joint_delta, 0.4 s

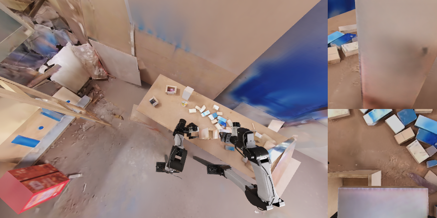R joints 13 76 90 -76 5 16, 290 -176 289, 46 2 -89, -6 -100 -6, 77. L joints -16 107 50 14 72 37, 317 -21 119, -4 -97 -23, -100 2 9, 91. Camera 215 279 1058, 31 1 -95, 4 -100 1

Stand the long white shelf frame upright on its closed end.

R653496481497583648459 L542448554345437501501
